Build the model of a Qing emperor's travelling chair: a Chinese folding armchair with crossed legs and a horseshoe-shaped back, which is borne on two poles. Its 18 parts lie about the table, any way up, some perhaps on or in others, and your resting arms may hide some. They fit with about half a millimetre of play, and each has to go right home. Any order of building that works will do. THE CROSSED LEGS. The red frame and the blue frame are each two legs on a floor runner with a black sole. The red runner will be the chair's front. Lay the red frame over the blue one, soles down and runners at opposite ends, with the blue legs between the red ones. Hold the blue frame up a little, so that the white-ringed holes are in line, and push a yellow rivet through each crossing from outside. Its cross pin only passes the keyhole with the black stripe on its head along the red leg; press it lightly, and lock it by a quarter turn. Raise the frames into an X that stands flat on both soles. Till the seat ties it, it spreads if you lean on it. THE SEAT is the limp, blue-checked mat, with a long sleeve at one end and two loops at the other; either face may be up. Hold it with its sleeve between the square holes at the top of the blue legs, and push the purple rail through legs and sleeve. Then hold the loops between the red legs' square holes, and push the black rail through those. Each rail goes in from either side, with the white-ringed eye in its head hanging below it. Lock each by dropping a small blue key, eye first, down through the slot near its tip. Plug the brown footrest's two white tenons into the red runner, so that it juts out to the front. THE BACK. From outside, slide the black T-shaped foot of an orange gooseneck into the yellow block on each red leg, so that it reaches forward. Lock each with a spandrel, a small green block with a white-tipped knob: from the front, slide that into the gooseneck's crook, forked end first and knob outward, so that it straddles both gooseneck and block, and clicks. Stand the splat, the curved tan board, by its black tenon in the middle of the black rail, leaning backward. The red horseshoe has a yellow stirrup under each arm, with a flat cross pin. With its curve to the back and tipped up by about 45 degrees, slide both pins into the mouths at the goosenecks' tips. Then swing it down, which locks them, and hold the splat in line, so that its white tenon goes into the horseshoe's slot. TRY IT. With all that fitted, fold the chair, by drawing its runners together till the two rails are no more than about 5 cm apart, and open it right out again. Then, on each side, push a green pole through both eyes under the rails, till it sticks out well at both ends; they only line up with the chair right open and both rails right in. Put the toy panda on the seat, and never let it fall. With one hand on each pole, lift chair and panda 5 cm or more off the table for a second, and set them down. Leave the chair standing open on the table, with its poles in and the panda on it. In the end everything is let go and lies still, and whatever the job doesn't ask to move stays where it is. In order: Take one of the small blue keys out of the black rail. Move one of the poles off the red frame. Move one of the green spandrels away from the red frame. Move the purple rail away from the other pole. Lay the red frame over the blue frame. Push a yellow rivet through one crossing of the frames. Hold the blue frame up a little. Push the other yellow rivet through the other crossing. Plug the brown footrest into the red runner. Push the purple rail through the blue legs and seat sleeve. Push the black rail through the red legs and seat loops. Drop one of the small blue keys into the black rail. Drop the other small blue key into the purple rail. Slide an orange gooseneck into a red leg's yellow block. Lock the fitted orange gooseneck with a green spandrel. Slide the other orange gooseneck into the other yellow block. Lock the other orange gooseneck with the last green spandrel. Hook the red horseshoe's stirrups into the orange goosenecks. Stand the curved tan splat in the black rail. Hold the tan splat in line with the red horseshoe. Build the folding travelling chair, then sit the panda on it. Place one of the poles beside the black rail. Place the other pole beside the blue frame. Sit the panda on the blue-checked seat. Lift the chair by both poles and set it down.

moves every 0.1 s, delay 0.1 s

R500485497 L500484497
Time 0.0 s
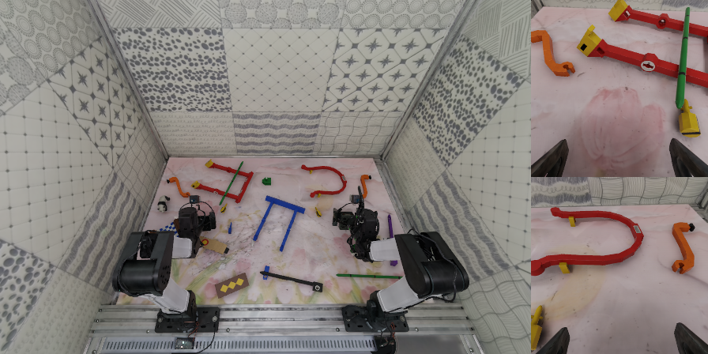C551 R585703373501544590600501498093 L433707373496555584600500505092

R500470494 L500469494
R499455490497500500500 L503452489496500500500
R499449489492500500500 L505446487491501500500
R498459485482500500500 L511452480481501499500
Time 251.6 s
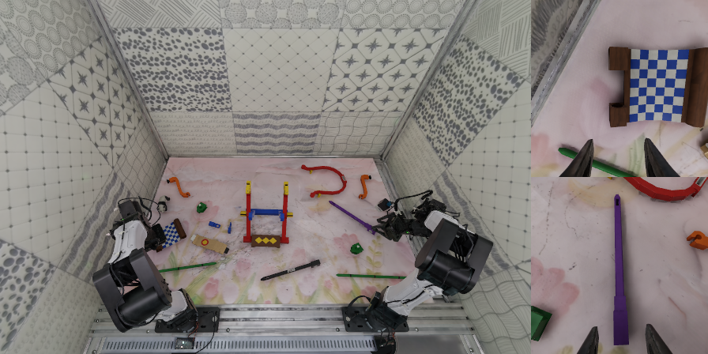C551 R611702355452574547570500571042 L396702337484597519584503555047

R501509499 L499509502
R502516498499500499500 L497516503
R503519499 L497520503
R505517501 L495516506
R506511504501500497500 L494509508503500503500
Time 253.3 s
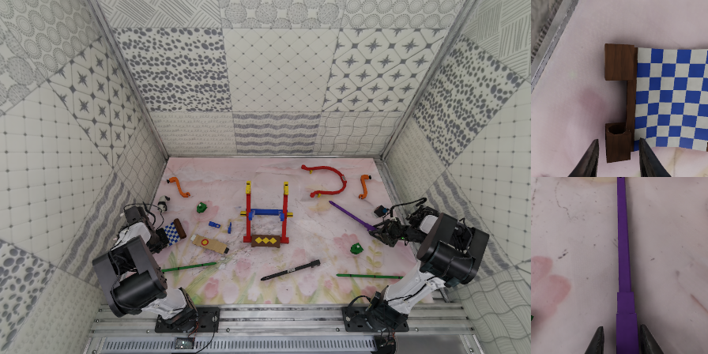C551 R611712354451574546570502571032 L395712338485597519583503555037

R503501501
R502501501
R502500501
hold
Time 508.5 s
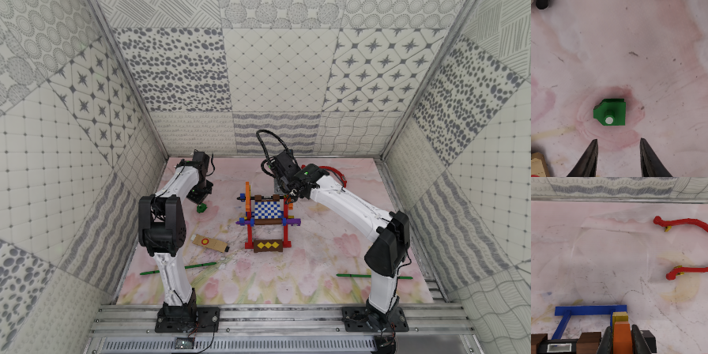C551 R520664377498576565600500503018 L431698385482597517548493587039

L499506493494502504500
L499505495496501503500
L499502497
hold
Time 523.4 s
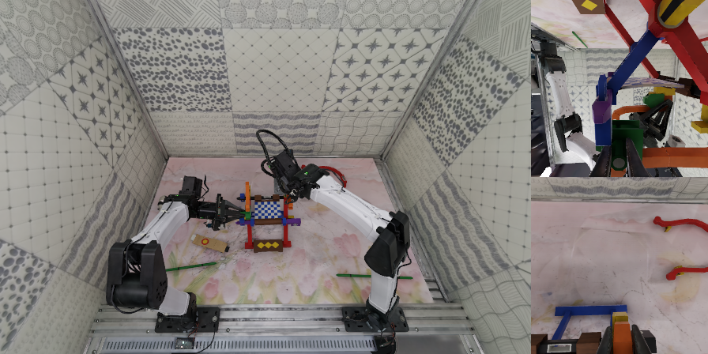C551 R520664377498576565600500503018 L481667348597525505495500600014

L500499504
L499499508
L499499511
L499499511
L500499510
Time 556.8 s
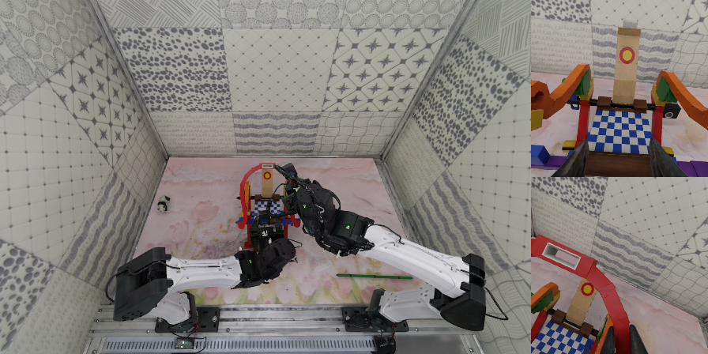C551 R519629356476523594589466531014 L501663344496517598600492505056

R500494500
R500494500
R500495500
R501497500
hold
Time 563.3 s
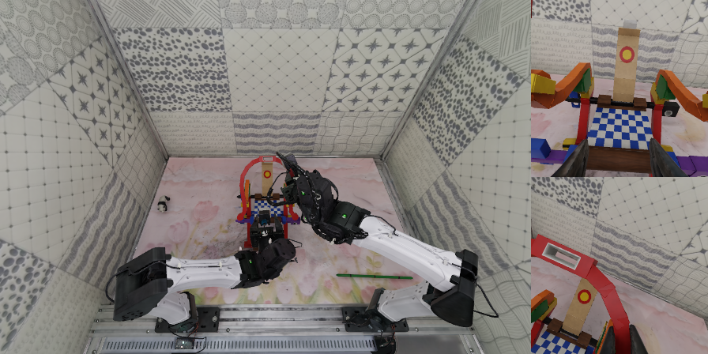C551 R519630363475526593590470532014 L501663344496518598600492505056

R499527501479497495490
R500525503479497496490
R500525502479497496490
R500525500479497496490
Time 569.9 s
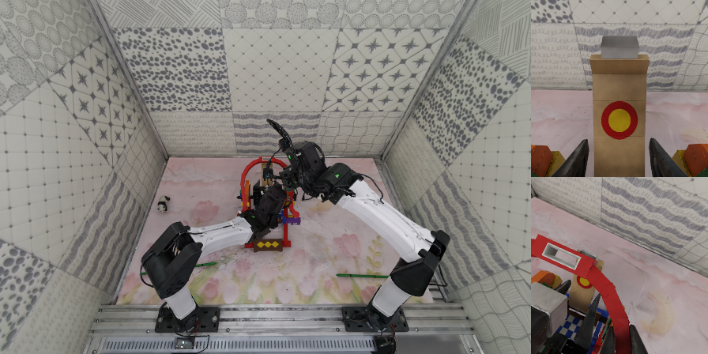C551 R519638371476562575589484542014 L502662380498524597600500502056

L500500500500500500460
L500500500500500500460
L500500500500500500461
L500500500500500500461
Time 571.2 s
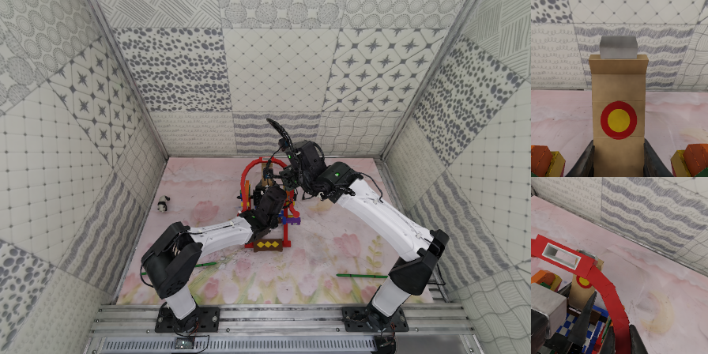C551 R519638371476563574589485543014 L502662380498524597600500502040

R501510496493499500490 L499498495
R501507498494500500490 L499498495
R499505501495500500490 L498498496
R499504501496500500490 L498499496
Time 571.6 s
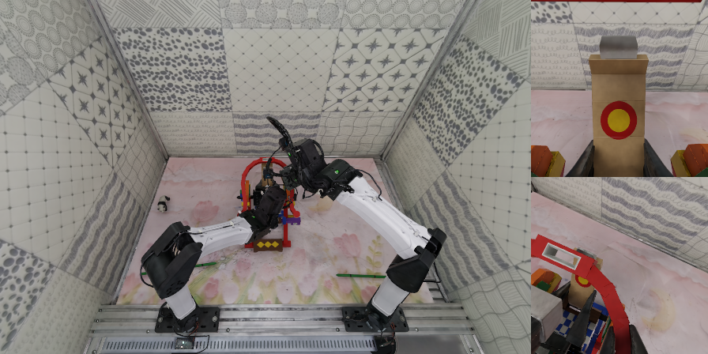C551 R519639372476565572589486543014 L502662380498524597600500502040

R500504501497500501490 L498499496
R500504500 L498499496
R500503501 L498499497
R500502501 L498499497
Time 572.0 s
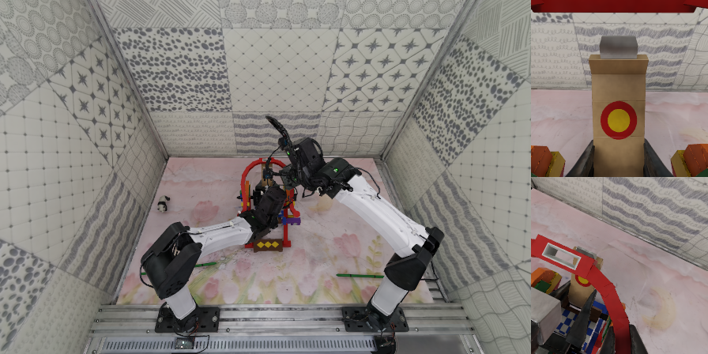C551 R519639372476566571589486544014 L502662380498525597600499502040

R500502501 L498499498
R500502502 L498499498
R499501502 L498499499
hold
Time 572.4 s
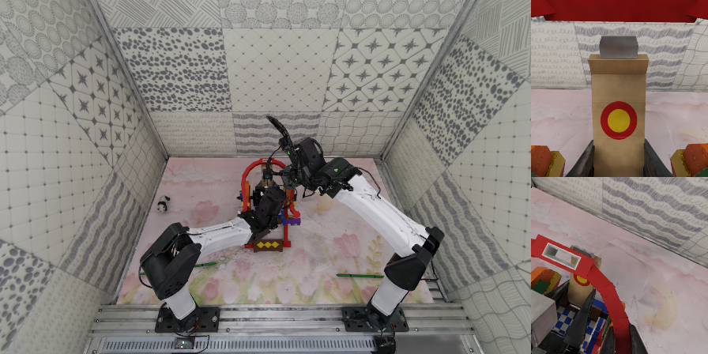C551 R520640372475567570589487544014 L502662379499525597600499502040

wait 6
L499499499502499500490
L500499498503499500490
L500499497504500500490
L500498497504500501490
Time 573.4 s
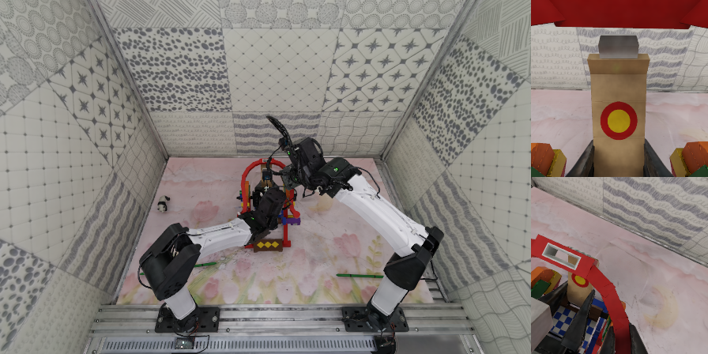C551 R519640372475568569589488544014 L502661379498523597600499502040

L500499498503500501490
hold
hold
hold
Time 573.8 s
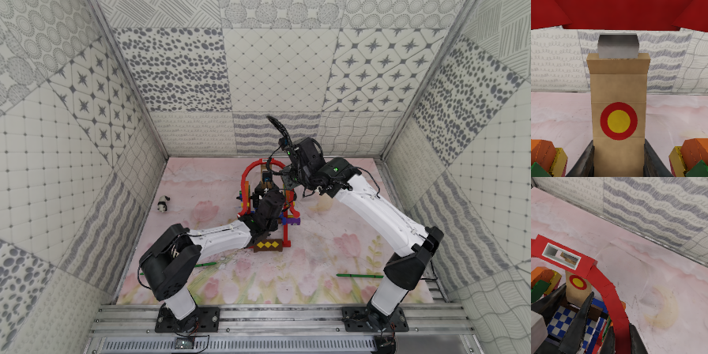C551 R519640372475567569589488544014 L502661378498521598600499502040

hold
R500501500499500500490
R500503499498500499490
R500505498496499499490
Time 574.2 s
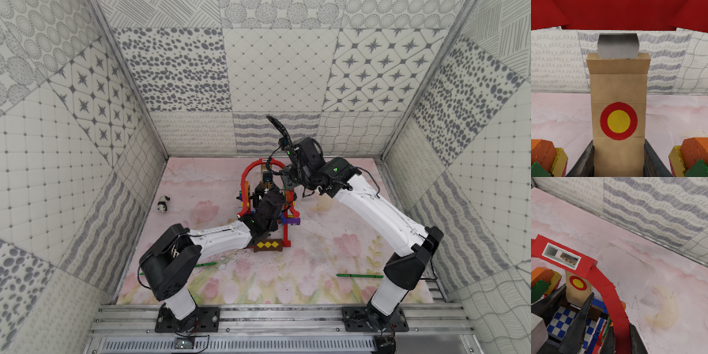C551 R519640372475568569589488544014 L502661378498520598600500502040

R502506496495499499490
R502507496494500499490
R503508496494500499490
R502508496493500498490
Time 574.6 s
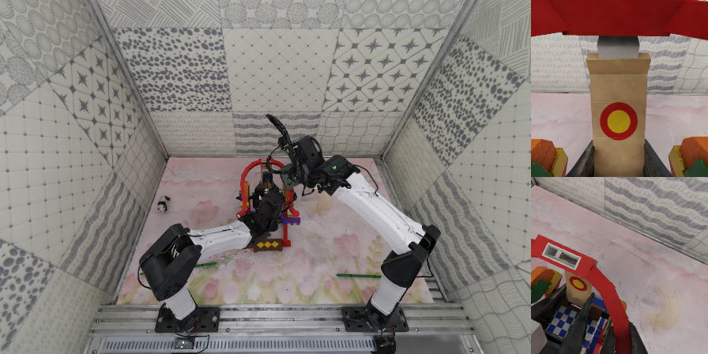C551 R519641372474569568589489544014 L501661378497520598600500503040

R503509496493500499490
R502506498494500499490
R502504500496500500490
R501503499
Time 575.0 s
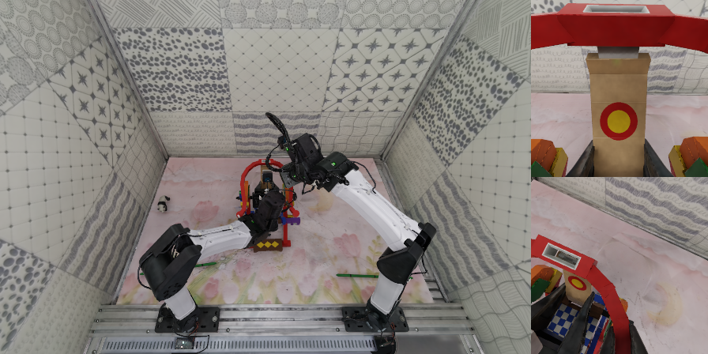C551 R519642373475572565589491545014 L501661378497520598600500503040

R502502499
R502502498
R502502498
R502502498
R501502498
R501502498
R502502499
R502502498
R501502498
R501502498
R501502498
R501502498
R502502498
R502502498 L500500500
R501502498 L500500500500500499516
R501502498 L500500500500500499516
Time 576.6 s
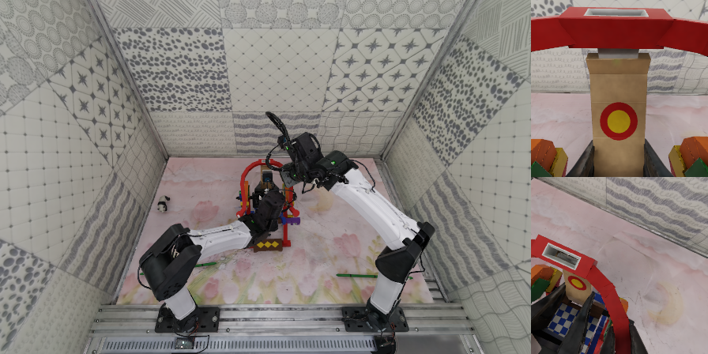C551 R519642373474572564589492545014 L501661378497520598600500503040

R501502498 L500500500500500499515
R500501496
R500501496 L502500500
R500501496 L502500500
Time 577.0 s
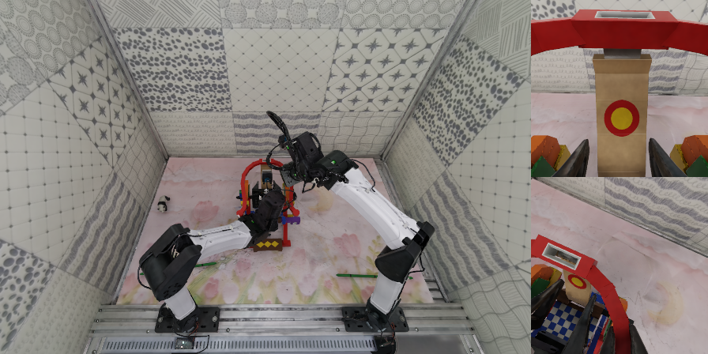C551 R519642374475573564589492544014 L501661378496520598600500504055

R500501497
R500501497
R500501497
R500501497
R500501497
R500501497
R500500497
R500500498
hold
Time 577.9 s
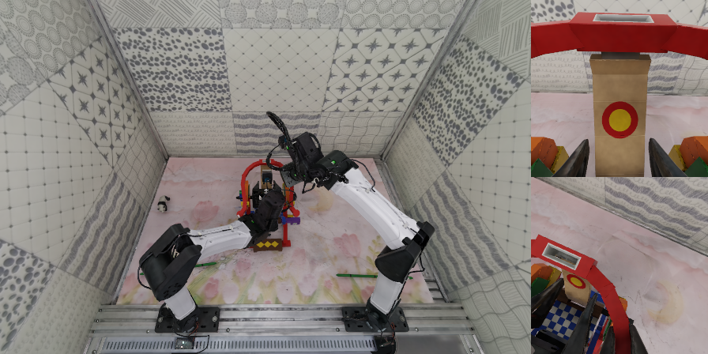C551 R519643373475573563589492545014 L501661378497520598600499503055

R500501498499500499490 L500498490
R500502498498499499490 L500496481
R500503498 L500497480
R500503498497499499490 L497499481
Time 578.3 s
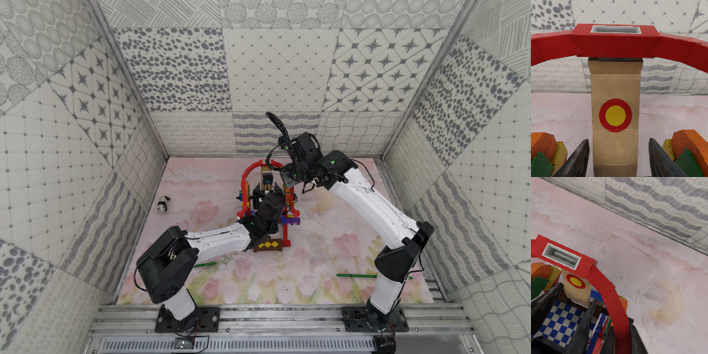C551 R519643373475574563589492545014 L503659374500519598600498500055

R500503497497499499490 L494502485499497503500
R500504497496499500490 L493505486499497503500
R501504497496499500490 L494504488499497503500
R500505497496499500490 L494503490499497503500
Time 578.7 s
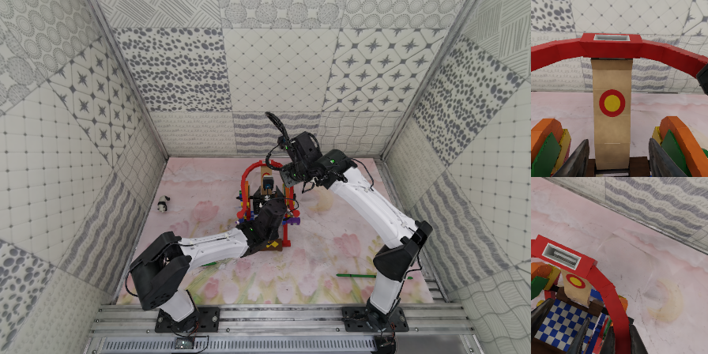C551 R519643373475574562589492545014 L503658369501519598600497499055

R500504497496499500490 L494503492499496503500
R501505497495499500490 L494504495499496503500
R501506498494499500490 L494505497499497503500
R500505500495499500490 L494506499499497503500
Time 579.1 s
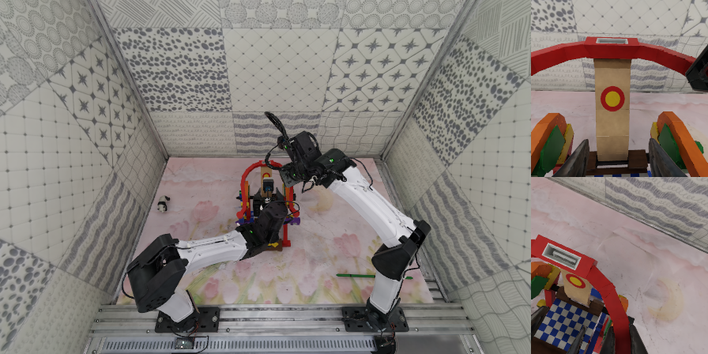C551 R519643373476575561589492545014 L503657367501519598600497500055

R500503503496499501490 L494505499499497503500
R500502502 L495505499499497502500
R500502502 L495505499499497502500
L496504500499498502500
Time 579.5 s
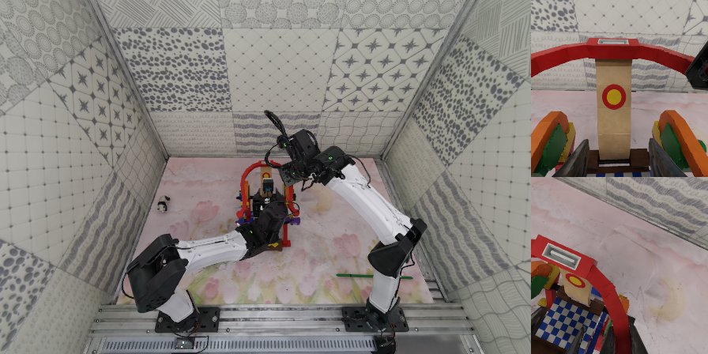C551 R519644374476577559589493545014 L503658367499519598600498501055

L497504500
L498502500
hold
hold
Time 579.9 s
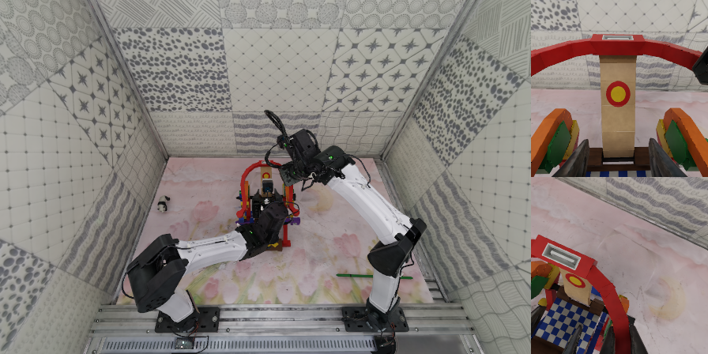C551 R519644374475577559589494545014 L502658367498520598600499502055

hold
hold
hold
hold
R499501499500500500518 L500491488500500500486
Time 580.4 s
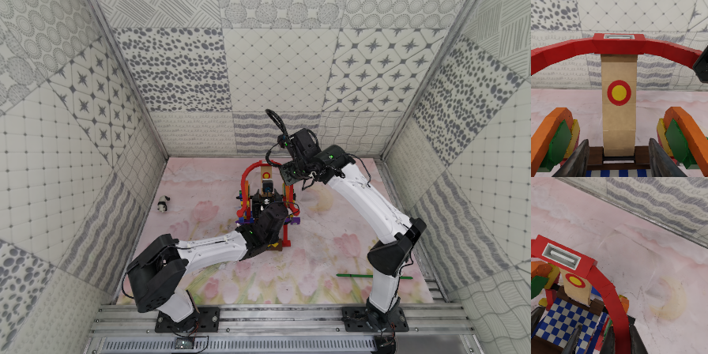C551 R519644374475577559589495545014 L502659367498520598600500502055

R499501499500500500518 L501482476499500500486
R499501499500500500515 L501474466499500499492
R498498497 L500478475
R499490491 L497478477500498500500
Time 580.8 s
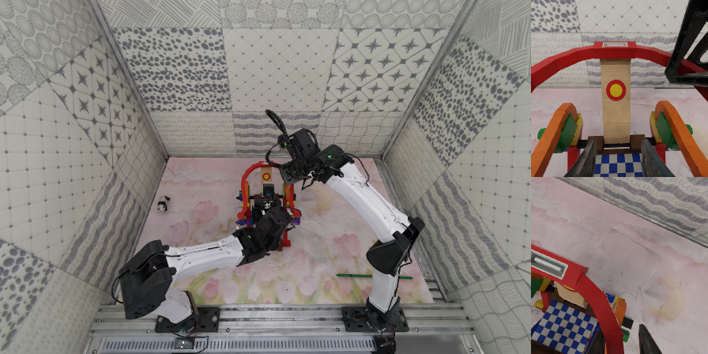C551 R519645375476578558589494545030 L502655360499521598600500501041

R502485487 L496478474499498502500
R505479484 L497474467499499503500
R505480485 L497476476
R506475482 L489478477498501506500
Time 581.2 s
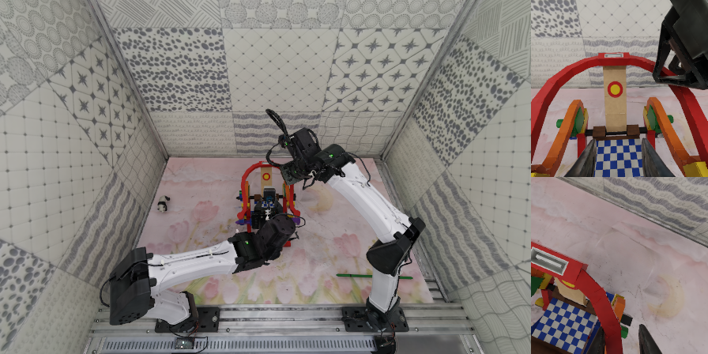C551 R520644374477578558589494544030 L503649352500521598600500499041

R507474477 L483482475495503512500
R506472477 L483482475494504513500
R507478483500491501508 L481481475493506515500
R510486489499483500508 L477487478491508519500
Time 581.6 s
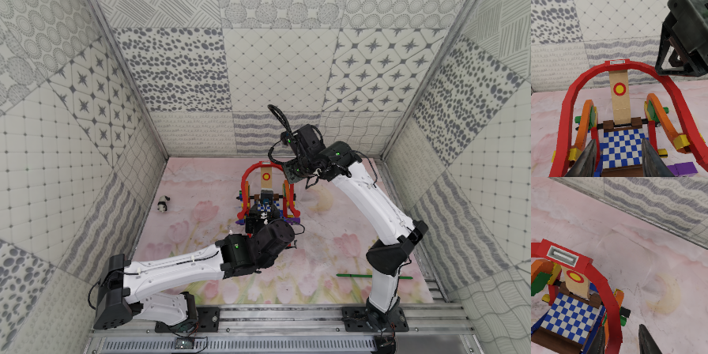C551 R521639372476577559589494544032 L499640343503524597600507495041

R511490493498476500505 L474494479489510522500
R511489495498472501500 L474495479488512523500
R507488493498469501500 L475497480487514524500
R502487490499466502500 L476498480486516524500
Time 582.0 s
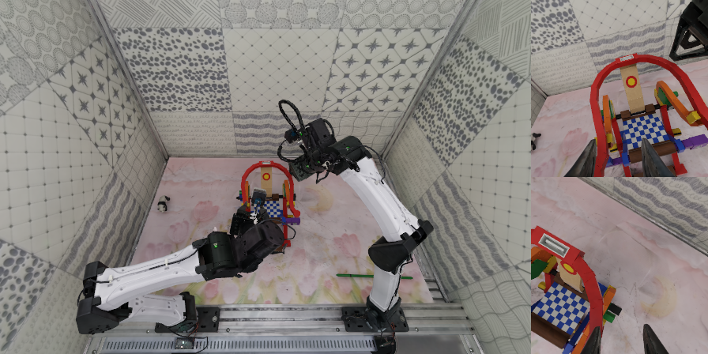C551 R526638374468579553582494558038 L491636337506533594597522486041

R499492491499465503500 L476499479486518524500
R498502492497465502500 L475499479485518523500
R498504493498465503500 L474499479485519522500
R498502492500465505500 L474499479485520521500
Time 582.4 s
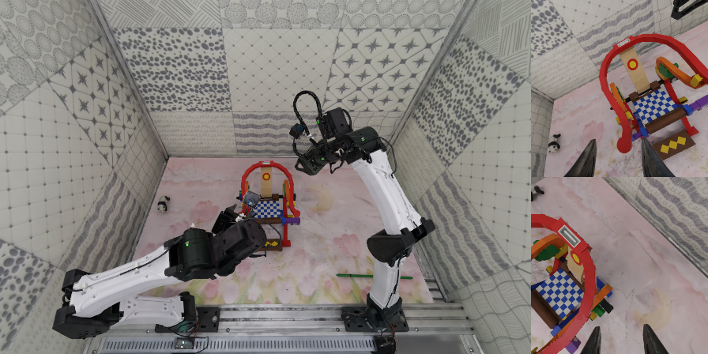C551 R529635376454578543564495577038 L483633331513545589587537469041

R499500489502466508500 L473501480486521520500
R498497489505467511500 L474502479486522519500
R497497490507468513500 L476504480485523517500
R496498492509468515500 L479506481485524516500
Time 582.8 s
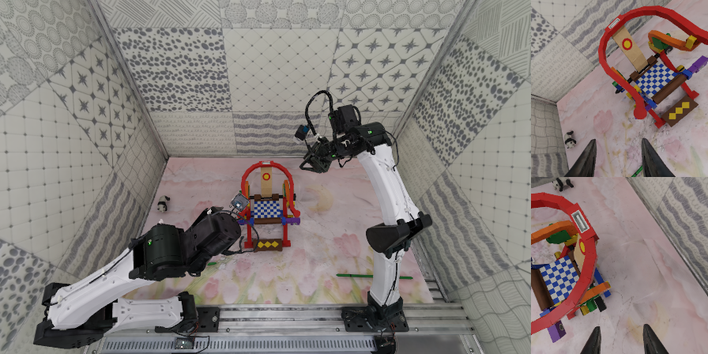C551 R532637378443575532545496589038 L475631327518556581576544452041

R496496493511469517500 L482511483484525515500
R497496493513469519500 L487514484483527514500
R495506491509473518500 L493515486483526512500
R494516490506477516500 L498514487485526510500
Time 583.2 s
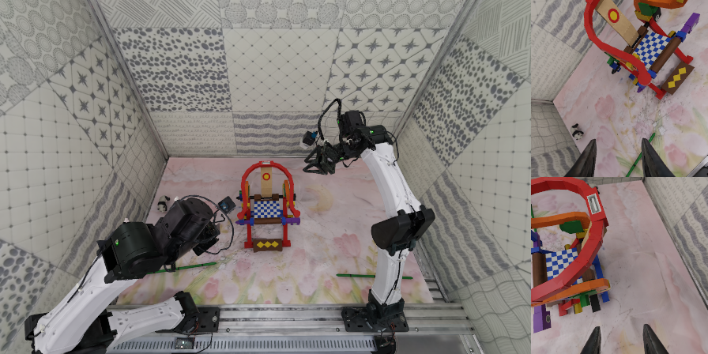C551 R536644381428567519521495598038 L464633324521570568559546434041

R492520489503481514500 L503513489486524507500
R492522489501486512500 L505515492487523506500
R493523491499489511500 L505515495487521505500
R494528491496492509500 L505516496487520505500
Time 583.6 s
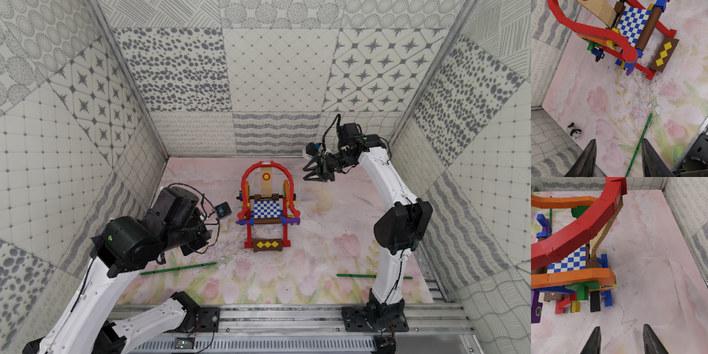C551 R536656380421561507507497600038 L460638322523581554544541420041

R494515492497494508500 L506510496491517503500
R494520493496494508500 L507512498491516501500
R494526494494495508500 L505514500490515500500
R496537494491495508500 L503519502488515501500
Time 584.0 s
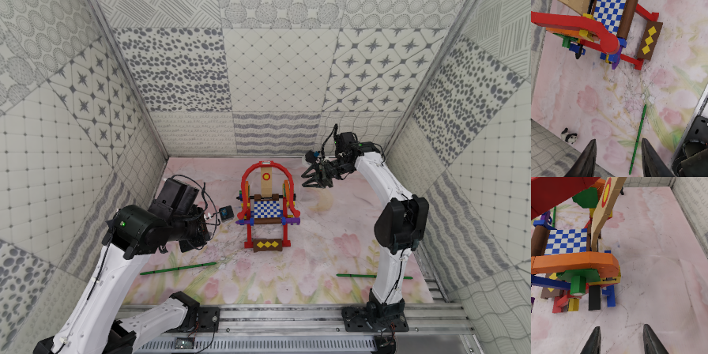C551 R536664380419559503504499600038 L459643322524587542531535411041

R496529494492496507500 L505517500490513500500
R496528494492496508500 L506520500489513498500
R495527493493496508500 L505522502488513495500
R495533492491496509500 L504525503487513493500
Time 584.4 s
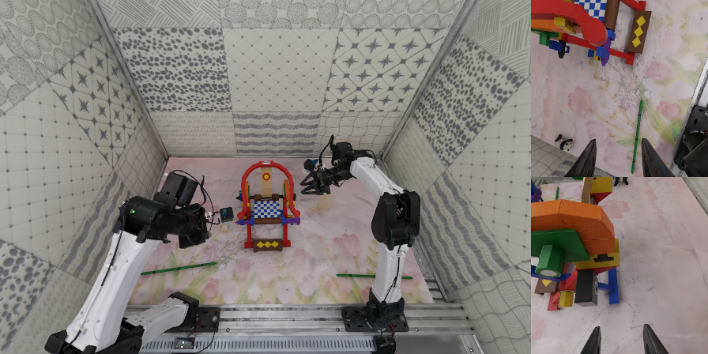C551 R537677381418558498502506600038 L458648324525591532522527406041

R495526492492497508500 L506520502489512493500
R496527492492497508500 L508519502490513490500
R496527493492497509500 L508520503491513487500
R496533493491497509500 L506525505490512485500
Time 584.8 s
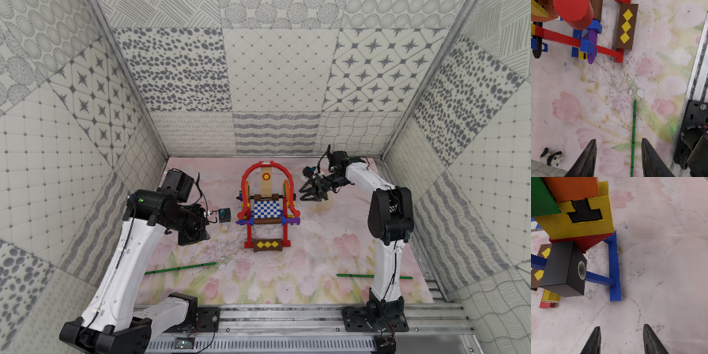C551 R537688381417556494500511599038 L456656325529593520516516403041

R496527492491498508500 L508518505492511487500
R494527491491498508500 L509518507495511483500
R492526492492498509500 L509522508496510480500
R492523492492498509500 L507523507495508480500
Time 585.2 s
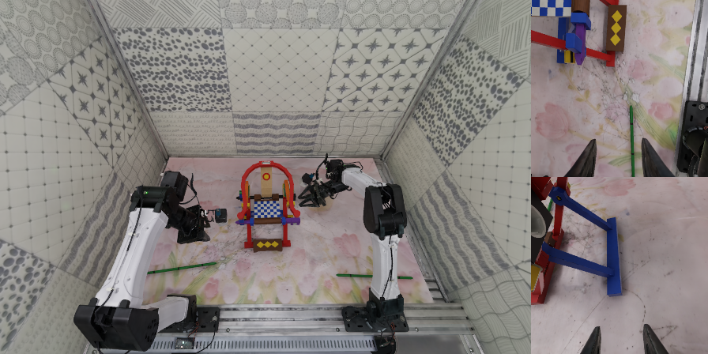C551 R537700381416554490499517598038 L455663327539592510510507401041

R482523489492499508500 L508525511498508476500
R471517487494499507500 L508525513501507472500
R474506489495499507500 L507529514504504470500
R478498491496499507500 L508528516508502469500
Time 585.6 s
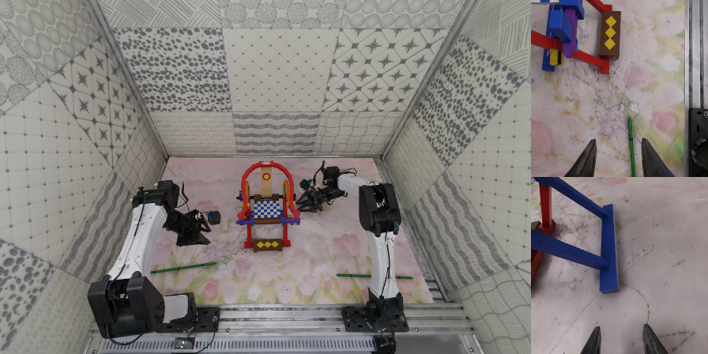C551 R535710380415552488499521598038 L453675329554584503507499400041

R487494493495499507500 L513528518513501471500
R493494491494500506500 L516528520515500472500
R494494490493499506500 L516521519515499477500
R494494490493499505500 L520520520514500482500
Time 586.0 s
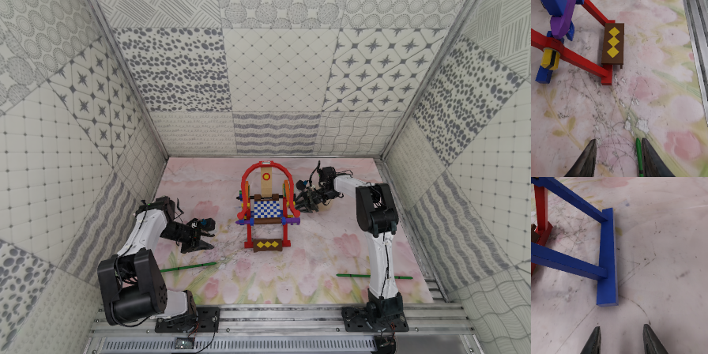C551 R532710381415551489499519598038 L455688331571570506507502400041

R495495490494499505500 L525520519514501487500
R496497492495499503500 L530525517512502489500
R497498494497499502500 L532525515509503491500
R498500495 L528521516508501491500
